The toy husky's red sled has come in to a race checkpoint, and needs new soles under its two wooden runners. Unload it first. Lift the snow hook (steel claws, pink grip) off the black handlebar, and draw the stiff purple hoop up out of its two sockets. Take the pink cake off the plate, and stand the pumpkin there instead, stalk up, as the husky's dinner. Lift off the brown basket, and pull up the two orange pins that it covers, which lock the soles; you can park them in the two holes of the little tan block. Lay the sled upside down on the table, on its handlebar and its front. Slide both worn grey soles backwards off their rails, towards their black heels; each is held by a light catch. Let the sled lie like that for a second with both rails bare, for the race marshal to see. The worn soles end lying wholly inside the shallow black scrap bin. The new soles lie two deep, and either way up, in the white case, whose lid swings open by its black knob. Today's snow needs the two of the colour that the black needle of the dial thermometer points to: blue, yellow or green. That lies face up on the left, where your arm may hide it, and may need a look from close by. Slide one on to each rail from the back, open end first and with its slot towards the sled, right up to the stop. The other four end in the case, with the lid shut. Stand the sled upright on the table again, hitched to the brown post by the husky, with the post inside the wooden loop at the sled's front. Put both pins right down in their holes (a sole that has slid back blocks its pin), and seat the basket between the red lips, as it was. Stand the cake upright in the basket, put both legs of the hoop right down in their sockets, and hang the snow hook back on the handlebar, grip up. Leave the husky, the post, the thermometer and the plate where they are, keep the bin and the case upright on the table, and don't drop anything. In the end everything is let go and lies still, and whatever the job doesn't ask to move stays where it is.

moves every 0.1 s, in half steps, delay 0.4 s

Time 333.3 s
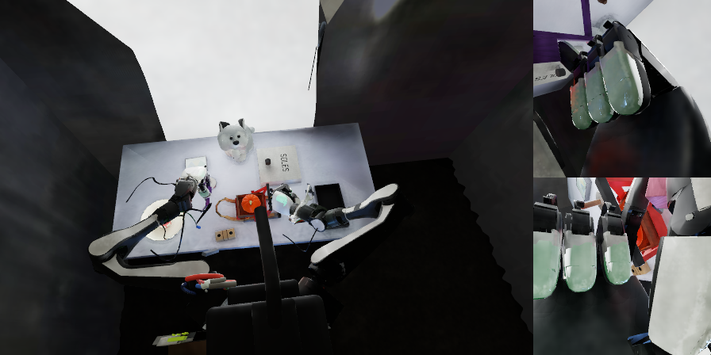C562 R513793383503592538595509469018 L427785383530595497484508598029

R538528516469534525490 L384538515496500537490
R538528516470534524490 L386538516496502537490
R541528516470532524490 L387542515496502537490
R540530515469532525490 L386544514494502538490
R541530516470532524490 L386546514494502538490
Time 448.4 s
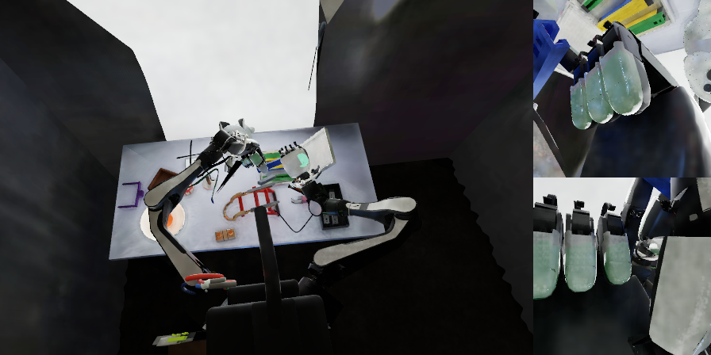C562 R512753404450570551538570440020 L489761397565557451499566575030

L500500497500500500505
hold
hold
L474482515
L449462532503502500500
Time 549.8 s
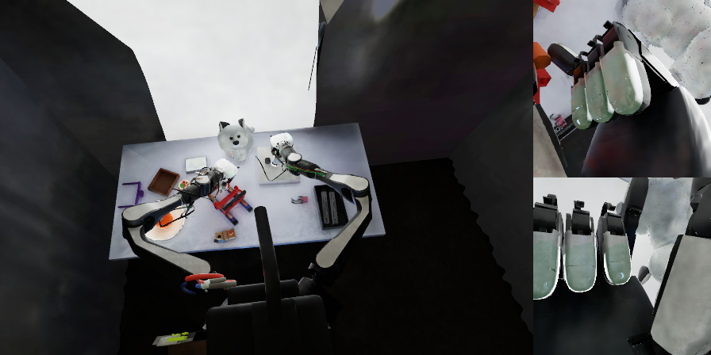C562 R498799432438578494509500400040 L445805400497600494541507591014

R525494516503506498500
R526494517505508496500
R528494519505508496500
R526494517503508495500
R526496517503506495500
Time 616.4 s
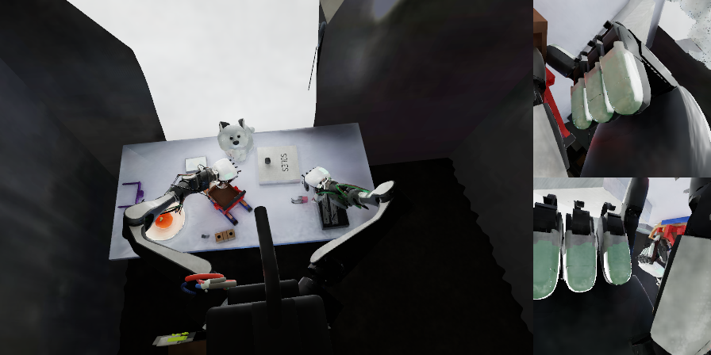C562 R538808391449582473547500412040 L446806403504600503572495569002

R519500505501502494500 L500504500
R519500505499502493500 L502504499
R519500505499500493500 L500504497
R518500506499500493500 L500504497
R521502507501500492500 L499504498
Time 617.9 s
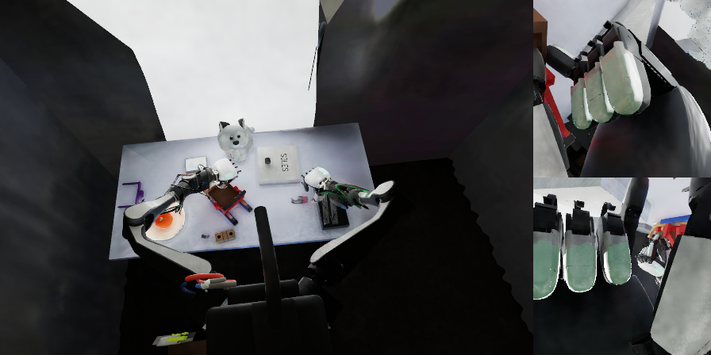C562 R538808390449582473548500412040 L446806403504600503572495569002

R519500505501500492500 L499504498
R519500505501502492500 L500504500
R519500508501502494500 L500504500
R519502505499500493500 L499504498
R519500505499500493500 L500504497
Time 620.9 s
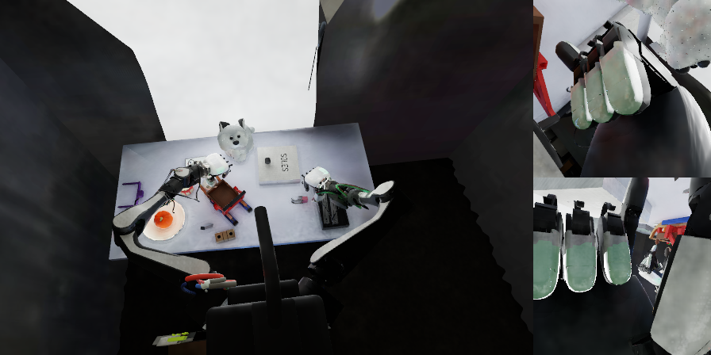C562 R538808391449582473547500412040 L436795402504600498564499577039

R519500505499500493500 L411476504496474495522
R519500505501500492500 L414478504496474495517
R518500506502502493500 L413484503495474494518
R518500506501502494500 L412492501493474495515
R519502505499500493500 L414496501493474495512
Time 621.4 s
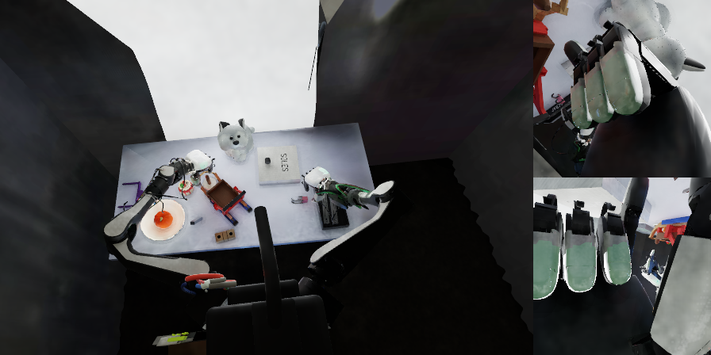C562 R538808390449582473547500412040 L420790402508600494549502587064

R519502505499500493500 L426506503498478497507
R519500505499500493500 L440514502498482497505
R518500506501500494500 L452516497495486497500
R518500506502500493500 L467510500498492497500
R519500505501500492500 L487510503
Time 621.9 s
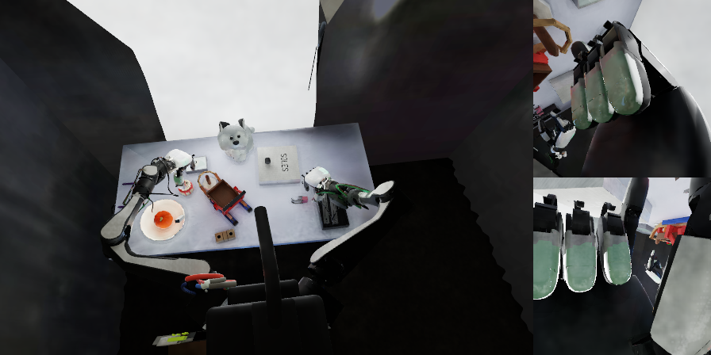C562 R538808391450582473547500412040 L402790402512599490530506595081

R519502505499502493500 L498514501
R519500508499502493500 L503514500
R518500506501500494500 L503510500
R519500505501500492500 L501506502
R519502505501500492500 L500506503
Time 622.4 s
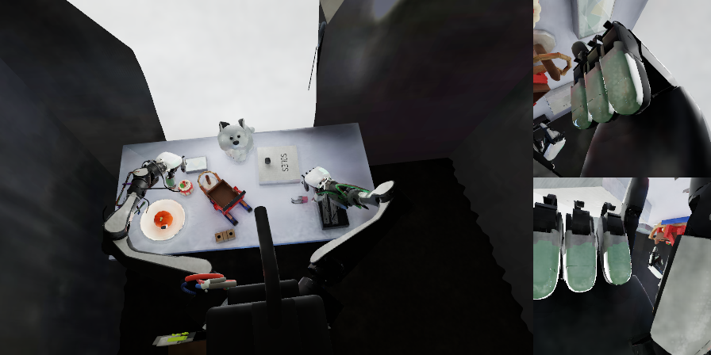C562 R538808391450582473548500412040 L393794402513598489522508597082

R519500505501500494500 L500506503
R519500505 L501502504
R519500508499500493500 L502496503
R521502507501502492500 L502492506
R521500507501502492500 L501488504
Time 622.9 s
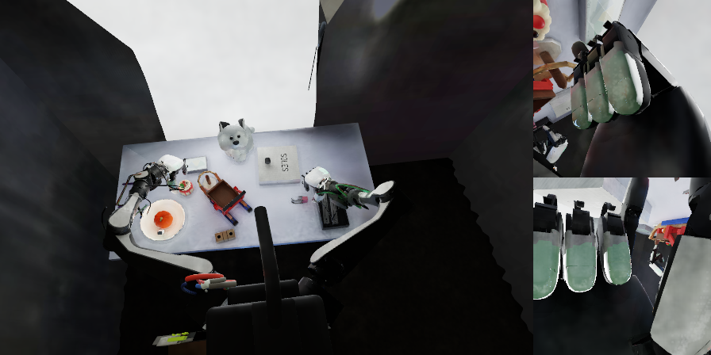C562 R539808391450582473547500412040 L393799402514598488522509597082

R518500506501502494500 L501488504
R518500506501500494500 L501488504
R519500505499500493500 L501488504
R518500506499500493500 L501488504
R518500506501500492500 L499488506
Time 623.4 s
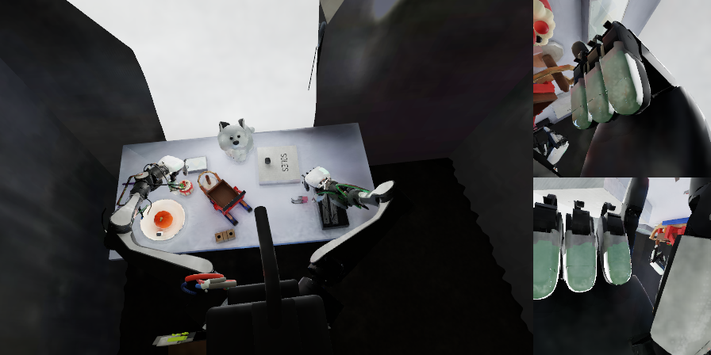C562 R539808391450582474547500412040 L393800402514598488522509597082

R518500506502500493500 L499488506
R518500506501500494500 L501488504
R519502505499502493500 L501488504
R519500505499500493500 L501488504
R519500505501500494500 L501488504
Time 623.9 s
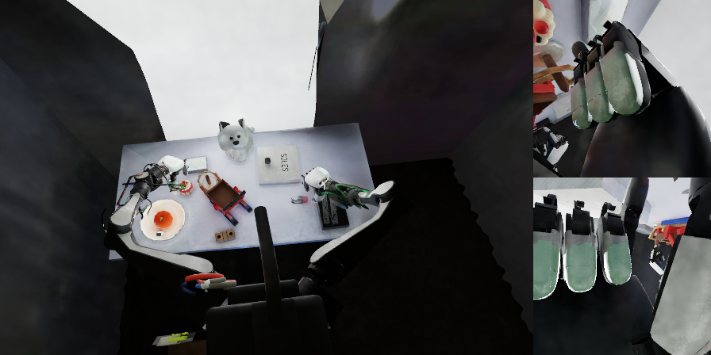C562 R539808391450582473547500412040 L393800402514598488522509597082

R521500507502500493500 L501488504
R521502507501502492500 L501488504
R518502506499502493500 L501488504
R518500506499500493500 L500490503
R519500505499500493500 L500492503
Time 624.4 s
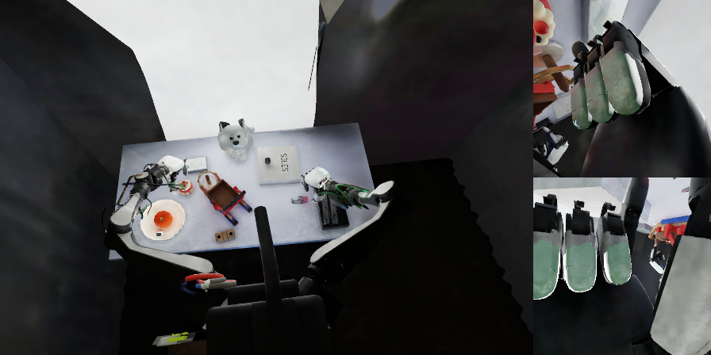C562 R538808390449582473548500412040 L393800402514598488522509597082

R518500506501500494500 L498496501
R518500506502500493500
R519500505501500492500
R518500506499500493500
R518500506499502493500 L498496501
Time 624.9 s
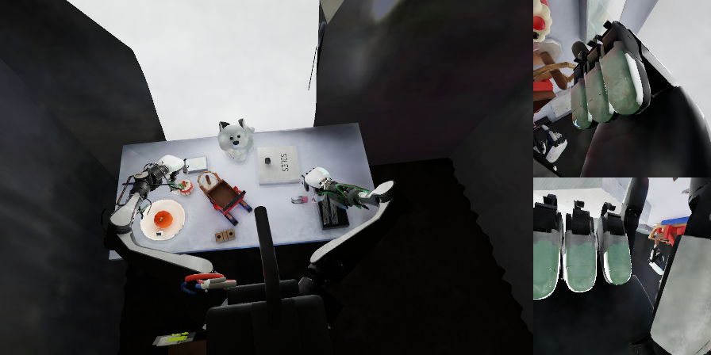C562 R539808390450582473547500412040 L394800402515598489522508597082

R518500506502502493500
R518500506501500494500
R519500505501500494500
R521500507501500492500
R519500505499500493500
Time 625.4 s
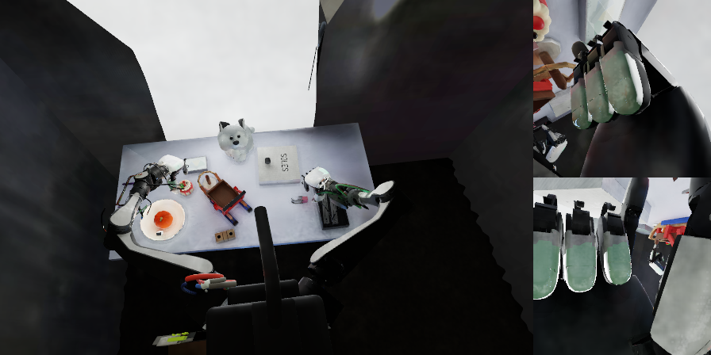C562 R539808391450582473547500412040 L394799402515598489522508597082

R518502506499500493500
R521502507501500492500
R519500505501502492500
R518500506501502494500
R518500506
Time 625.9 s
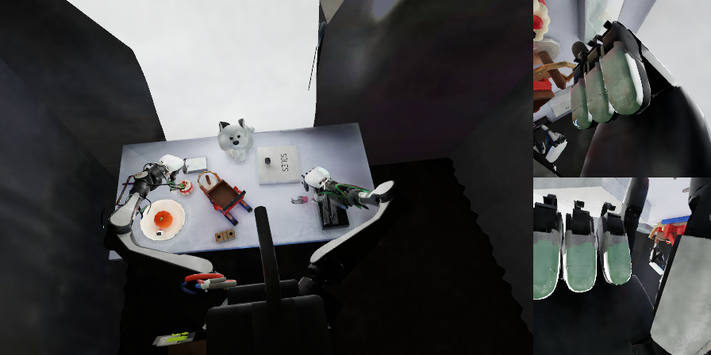C562 R538808390449582473548500412040 L394799402515598489522507597082

R519500505499500493500
R518500506501500492500
R518500506502500493500
R518500506501500494500
R519500505499500493500
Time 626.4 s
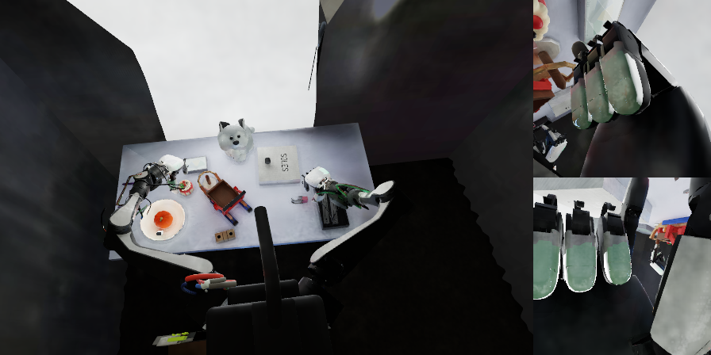C562 R539808391449582473547500412040 L394799402515598489522507597082

R521500507501500492500
R519500508502500493500
R519502508501502494500
R519502505499502493500 L500522500
R519500505499500493500 L500542500
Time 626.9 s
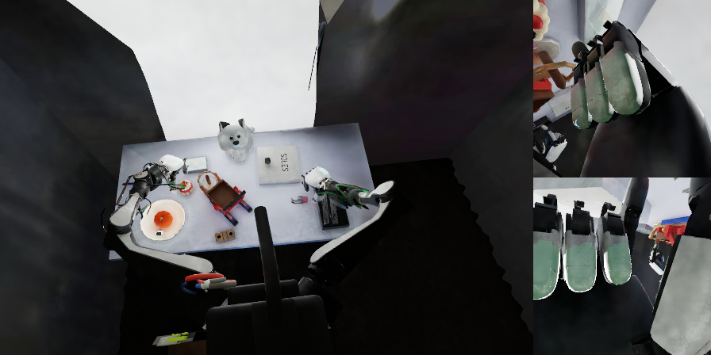C562 R538808391450582473547500412040 L394799402515598489522507597082

R519500505499500493500 L502558496
R518500506501500492500 L506564495
R518502506501500492500 L508564497
R519500505501500494500 L505564496
R518500506 L506542498
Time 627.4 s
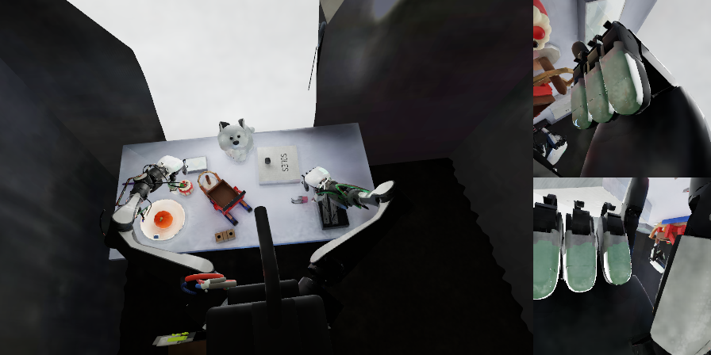C562 R538808391449582473547500412040 L393802403515598491522506597082

R519500505499502493500 L506522498
R519502505501502492500 L504506499500500500460
R518500506502500493500 L500502500500498500460
R518500506501500494500 L499500498500498500460
R519500505499500493500 L499500498500500500478
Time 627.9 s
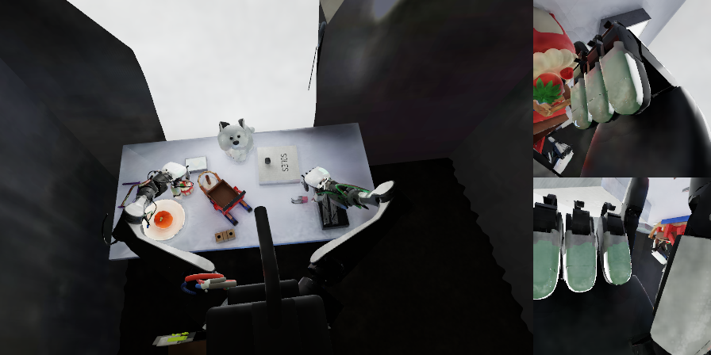C562 R538808390449582473548500412040 L394814402515598489522508597082

R521502507499500493500 L497502500500500500481
R519502505499500493500 L497502500498500501481
R519500505501500492500 L499502498498500501481
R519500508502502493500
R519500508501502494500
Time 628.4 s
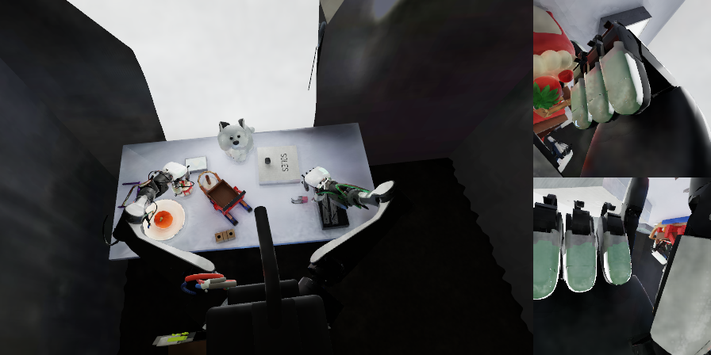C562 R538808391449582473547500412040 L394814403515598490522507597056

R518500506499500493500 L500466500
R519500505501500492500 L500432500
R519500505499500493500 L498406504
R519500505501500494500 L495402504
R521502507502500493500 L516416495507490499490
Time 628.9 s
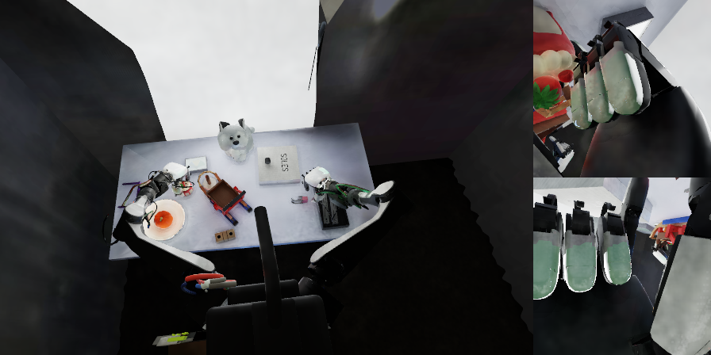C562 R538808391449582473547500412040 L394814402515598489522507597056

R519502505501502492500 L540428489511484494490
R519500505499502493500 L562448479507482492490
R518500506499500493500 L570460475505484493490
R518500506499500493500 L574466475503484495490
R519500505499500493500 L549480482501490494490
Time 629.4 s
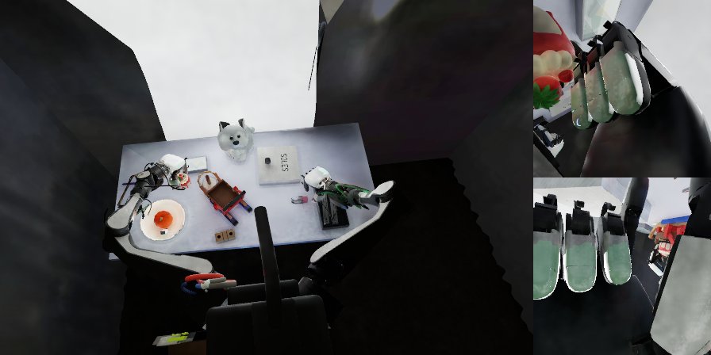C562 R538808391450582473548501412040 L396796402516598491518506598056

R518500506501500494500 L548484483500490497490
R519500508502500493500 L555486479502486499490
R519502505501502492500 L571482477502486499490
R518500506499502493500 L552490482
R518500506501500494500 L558496483497494500490
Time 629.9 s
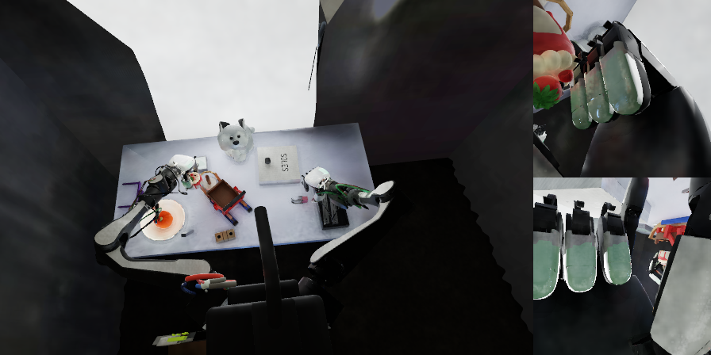C562 R538808390450582473548500412040 L411788398522598496507503600056

R521500507502500493500 L564502480497490502490
R519500505501500492500 L578500476497490502490
R519500505499500493500 L565502482
R518500506499500493500 L557512485497500502490
R521502507499500493500 L547520486494496505490
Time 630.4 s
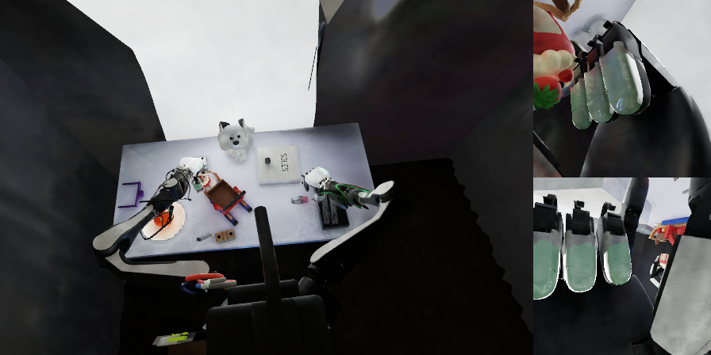C562 R539808391450582473547500412040 L422786394522598498498503600056

R519502505501502494500 L544522485495496507490
R519500505502502493500 L546520487495500504490
R518500506501500492500 L534524491
R518500506499500493500 L516526495
R519500508501500494500 L505524496
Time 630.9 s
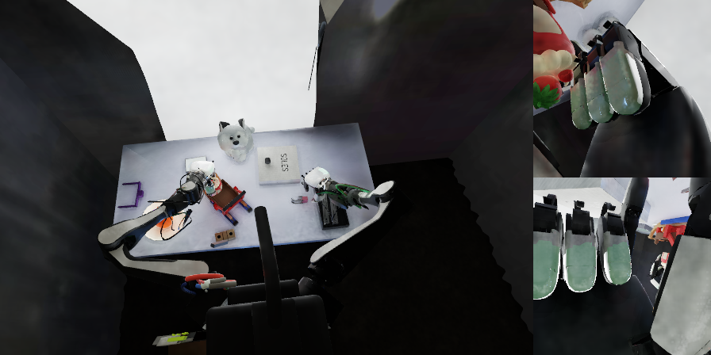C562 R538808390450582473548500412040 L434787391519598497489505599056

R519500508501500494500 L500520497
R519500505501500492500 L499518498
R519500505501500492500 L502518499
R518500506499502493500 L502520499
R519500508501502494500 L502514499
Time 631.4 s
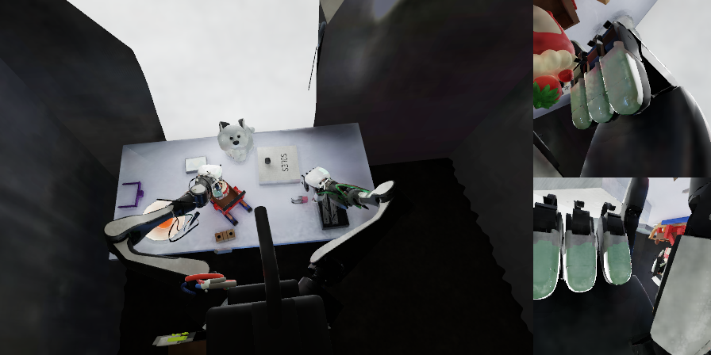C562 R538808390449582473547500412040 L440792389518598495491507599056

R519500508501500494500 L499508498
R519500505501500494500
R519502505501500492500
R521502507501500492500
R518500506499502493500
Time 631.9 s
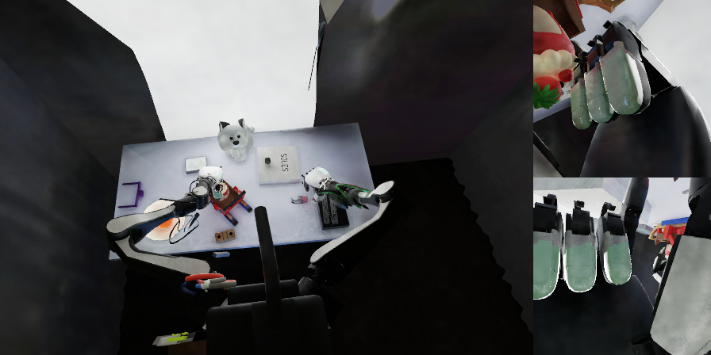C562 R539808391450582473547500412040 L440795389518598495490507599056

R518500506501502494500
R519500505499500493500
R519500505501500492500
R521500507501500492500
R518500506501502494500
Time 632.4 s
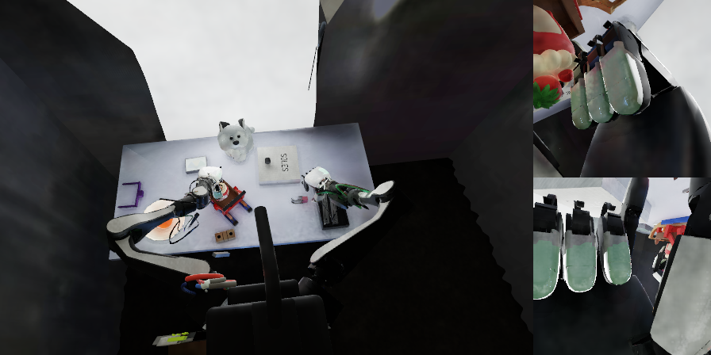C562 R538808391449582473547500412040 L439795389518598495490507599056

R518500506501500494500
R518500506501500494500
R521500507501500492500
R521500507501500492500
R518500506499502493500
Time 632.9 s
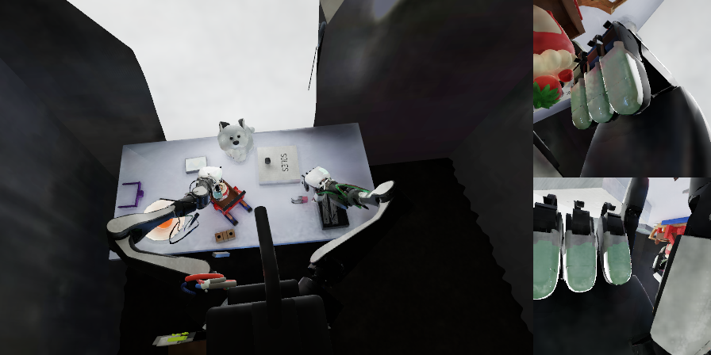C562 R539808391450582473547500412040 L439796389518598495490507599056

R518500506501502494500 L501520502
R519502505501500494500 L504538502
R519502505501500492500 L502544499
R519500505501500492500 L503538498
R518500506499500493500 L502520499
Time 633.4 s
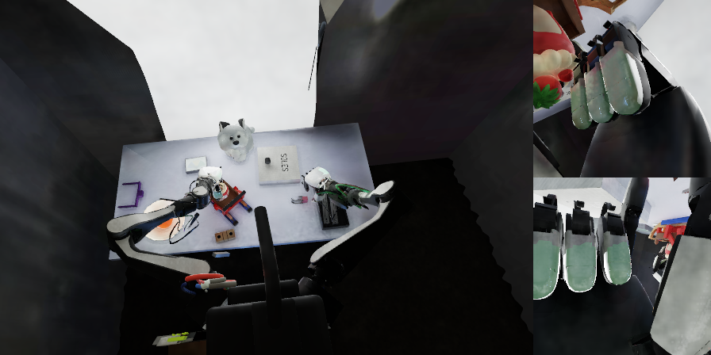C562 R538808390450582473547500412040 L439796389518598495490506599055

R519500508499500493500 L502508499
R521500507502502493500 L500502500500500500521
R518500506502502493500 L498500501501500502521
R517500505501500494500 L498500501501500502516
R518502504499500493500 L500500500500498500509
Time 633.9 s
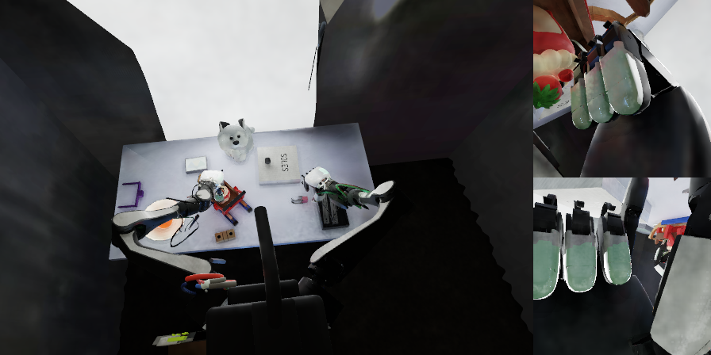C562 R538808390450582473548500412040 L440803389518598495491507599055

R519500505499500493500 L499500498500498500507
R519500505499500493500 L500500500500500500505
R519500508501500492500 L502500499500500500505
R519500508501502492500
R521500507501502494500 L499474498
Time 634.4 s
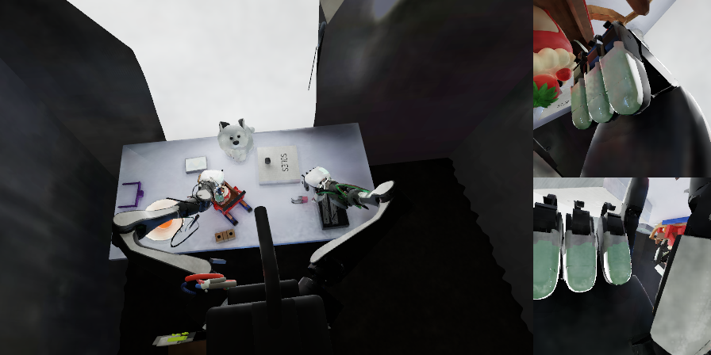C562 R539808391450582473547500412040 L440803389518598495491506599064

R518500506 L499448498
R519502505499500493500 L500420503502500499510
R519502505499500493500 L498406504502498499510
R519500505501500492500 L479430506501496502508
R519500505501500492500 L458462508502496506506
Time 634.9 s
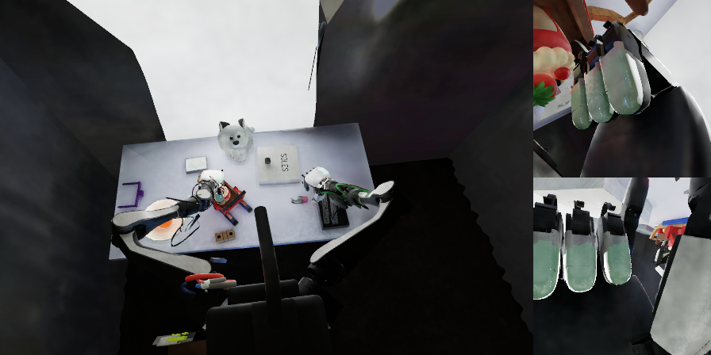C562 R539808391449582473547500412040 L440801389517598494491507599066

R518500506501500494500 L427498504500496516500
R519500505501500494500 L411514507501496520500
R521502507501500492500 L394524507500496526496
R521502507501500492500 L381528507498496530500
R518500506499502493500 L378530507498496530494
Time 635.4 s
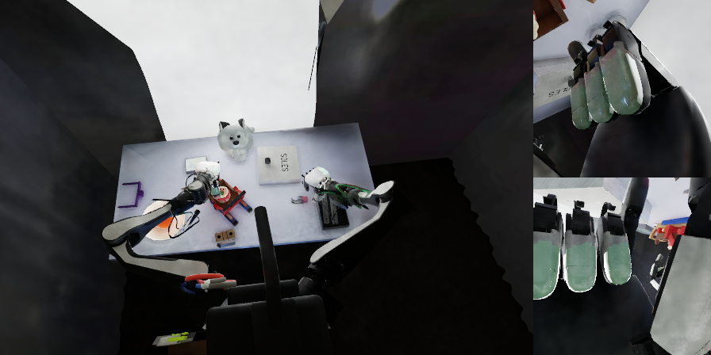C562 R539808391450582473547500412040 L436787390512599494491507599071

R518500506501502494500 L379530509497496528495
R519500505499500493500 L379530509497496528492
R519500505499500493500 L379528509498496530494
R518500506501500492500 L381530507498498530492
R518500506502500493500 L383530506498498530495
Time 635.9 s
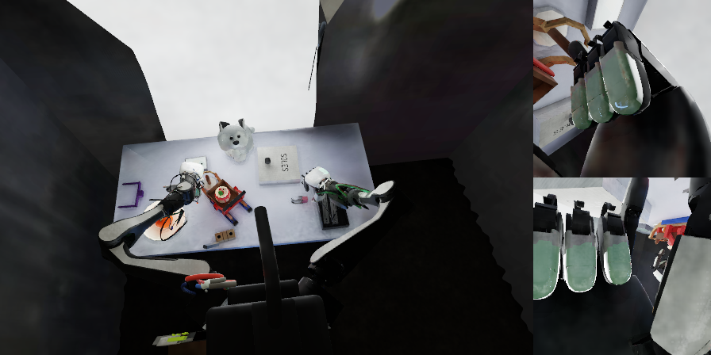C562 R539808391450582473547500412040 L411793392491599494489505599070

R518500506501502494500 L383532506498498530493
R521500507501502494500 L384532508496498531495
R521500507499500493500 L384532508496498531500
R519502505501500492500 L387534508498498530500
R519502505501500492500 L385534506496498531500
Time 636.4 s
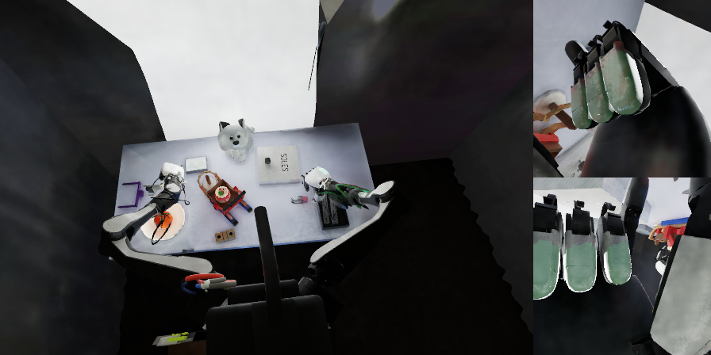C562 R539808391450582473547500412040 L383800394468594493486502599059

R518500506501502494500 L387534508496498531500
R518500506501500494500 L429522507498498520500
R518500506499500493500 L472512504499500508500
R519500505499500493500 L500504503
R519500505501500494500 L503504500
